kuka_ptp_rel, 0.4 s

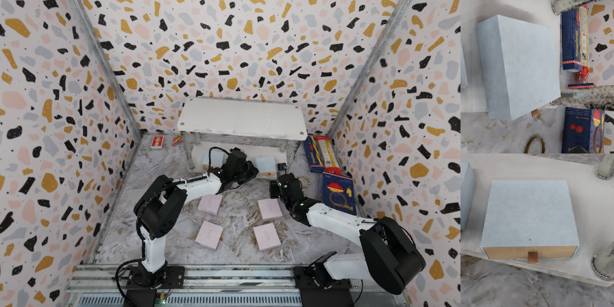R joints 30 78 33 11 20 11, 351 -167 125, 84 9 -53, 12 -99 3, 43. L joints -41 111 72 7 11 -62, 388 -79 146, 50 -70 -52, -1 -60 80, 5. Camera -117 52 870, 64 -2 -77, -1 -100 2

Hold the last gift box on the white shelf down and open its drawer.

R: PTP_REL {A1 0.23, A2 0.09, A3 0.11, A4 -0.05, A5 0.19, A6 0.33}
R: GRIP(44.2)
L: PTP_REL {A1 -0.80, A2 2.60, A3 2.94, A4 -0.02, A5 -0.50, A6 -0.41}
